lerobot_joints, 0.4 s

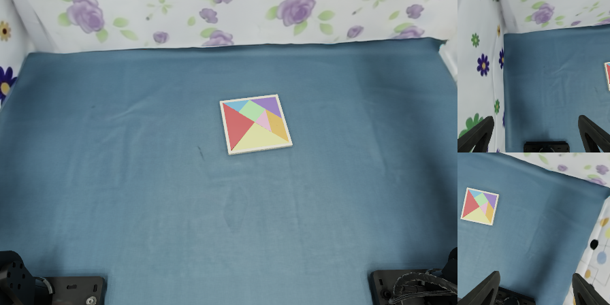R joints -2 78 94 -82 -6 -21, 280 -301 291, 41 9 -91, 33 -94 6, 78. L joints 12 78 99 -85 6 12, 277 351 316, 46 -1 -89, -2 -100 0, 94. Camera -5 31 497, 47 -3 -88, -2 -100 3
{"right_j1.pos": -1.8, "right_j2.pos": 77.6, "right_j3.pos": 93.9, "right_j4.pos": -82.3, "right_j5.pos": -6.0, "right_j6.pos": -20.5, "right_grip.pos": 83, "left_j1.pos": 12.2, "left_j2.pos": 78.1, "left_j3.pos": 99.2, "left_j4.pos": -84.6, "left_j5.pos": 5.9, "left_j6.pos": 12.0, "left_grip.pos": 100}

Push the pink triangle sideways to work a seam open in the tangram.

{"right_j1.pos": 5.0, "right_j2.pos": 79.1, "right_j3.pos": 90.8, "right_j4.pos": -78.3, "right_j5.pos": -4.3, "right_j6.pos": -26.7, "right_grip.pos": 83, "left_j1.pos": 12.2, "left_j2.pos": 78.1, "left_j3.pos": 99.2, "left_j4.pos": -84.6, "left_j5.pos": 5.9, "left_j6.pos": 12.0, "left_grip.pos": 100}
